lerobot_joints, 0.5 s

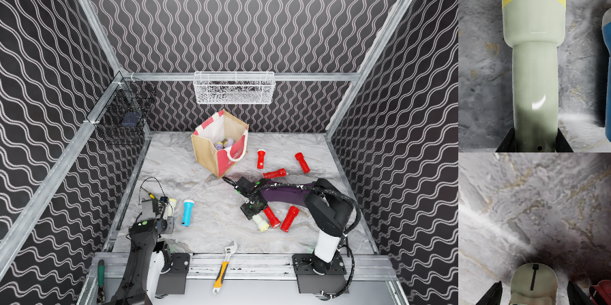R joints 50 106 63 -43 2 16, 214 -58 21, 6 3 -100, 56 -83 1, 61. L joints 13 38 15 -43 5 12, 154 327 32, 39 1 -92, 0 -100 -1, 34. Camera -130 48 891, 63 0 -78, 1 -100 0
{"right_j1.pos": 50.3, "right_j2.pos": 105.7, "right_j3.pos": 62.8, "right_j4.pos": -43.1, "right_j5.pos": 2.1, "right_j6.pos": 15.7, "right_grip.pos": 65, "left_j1.pos": 13.1, "left_j2.pos": 38.5, "left_j3.pos": 14.7, "left_j4.pos": -43.5, "left_j5.pos": 5.2, "left_j6.pos": 11.9, "left_grip.pos": 36}

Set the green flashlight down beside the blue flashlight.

{"right_j1.pos": 50.3, "right_j2.pos": 105.7, "right_j3.pos": 62.8, "right_j4.pos": -43.1, "right_j5.pos": 2.1, "right_j6.pos": 15.7, "right_grip.pos": 19, "left_j1.pos": 13.3, "left_j2.pos": 38.5, "left_j3.pos": 14.7, "left_j4.pos": -43.5, "left_j5.pos": 5.2, "left_j6.pos": 12.0, "left_grip.pos": 56}
